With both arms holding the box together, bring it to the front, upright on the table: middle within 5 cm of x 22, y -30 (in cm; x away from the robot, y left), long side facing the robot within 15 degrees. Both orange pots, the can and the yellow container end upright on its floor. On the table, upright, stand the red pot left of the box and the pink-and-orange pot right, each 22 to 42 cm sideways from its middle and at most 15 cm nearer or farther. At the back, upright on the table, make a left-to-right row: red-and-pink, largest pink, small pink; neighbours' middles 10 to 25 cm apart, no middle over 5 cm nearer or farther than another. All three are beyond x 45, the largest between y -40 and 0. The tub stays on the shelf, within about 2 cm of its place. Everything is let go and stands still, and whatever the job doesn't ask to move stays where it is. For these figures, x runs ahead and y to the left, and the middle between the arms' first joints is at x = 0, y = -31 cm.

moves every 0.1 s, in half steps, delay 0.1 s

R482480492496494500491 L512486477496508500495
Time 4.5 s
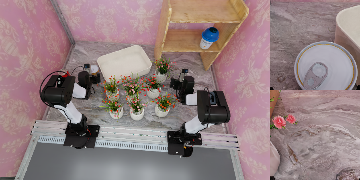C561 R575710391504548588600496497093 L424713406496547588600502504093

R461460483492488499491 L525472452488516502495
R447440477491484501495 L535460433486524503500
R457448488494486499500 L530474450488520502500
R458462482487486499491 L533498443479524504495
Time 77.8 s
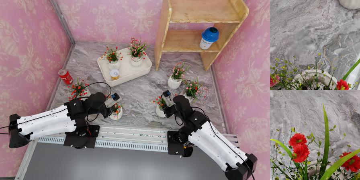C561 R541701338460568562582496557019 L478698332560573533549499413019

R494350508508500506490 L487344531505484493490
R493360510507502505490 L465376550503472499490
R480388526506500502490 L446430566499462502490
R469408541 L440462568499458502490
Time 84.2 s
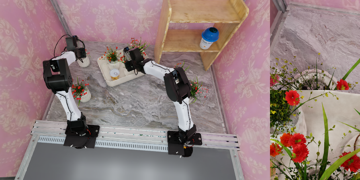C561 R486702415460568562581495558019 L401703443490572569599499515019

R487490505505498504490 L493504506
R487490505505498504490 L495502507
R487490505505498504490 L495502507
R487490505505498504490 L495502507
R487490505505498504490 L493502506
R489490506505498504490 L493504506
R491490505 L495502507
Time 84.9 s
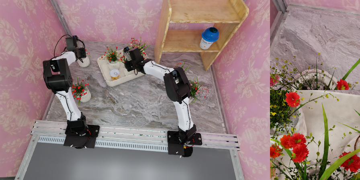C561 R485702415460567562581495558019 L401703443490572569599499515019

R494492504 L495502507
R495490502 L496502505
R497490503 L496504505
R497490503 L496502505
R497492503 L496502505
R495490502 L496504505
R495490502 L496502505
R495490502 L496502505
R497492503 L496504505
R497490503 L496504505
R497490503 L496502505
R497490503 L496502505
R497490503 L496504505
R497492503 L496502505
R497490503502500501539 L496502505502500501539
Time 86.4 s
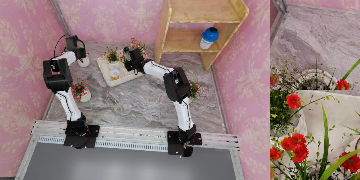C561 R485702415459567562581496558019 L401703443490572569599499515019

R497492503502500501539 L496502505500500500539
R497492503502500501530 L496504505500500500529
L496508500
R502502496 L496508500
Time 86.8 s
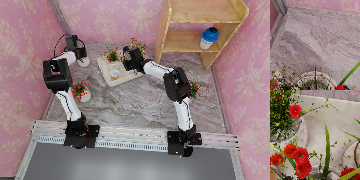C561 R484701416458565564581496558057 L401702444490571570599499515056

R502504494 L496508500
R502504494 L496508500
R522468468495498496500 L502470470
R542430444496498494500 L508432440
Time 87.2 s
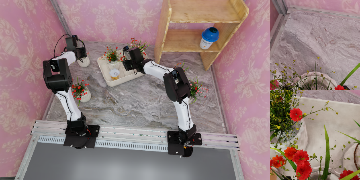C561 R484700416458564564581496558057 L401702444490571570599499515056

R555420439497490488500 L526414429494496499500
R560412447499484482500 L541400430494494498500
R556434456499478476500 L553414438493494497500
R553478464493482475500 L545454450486494496500
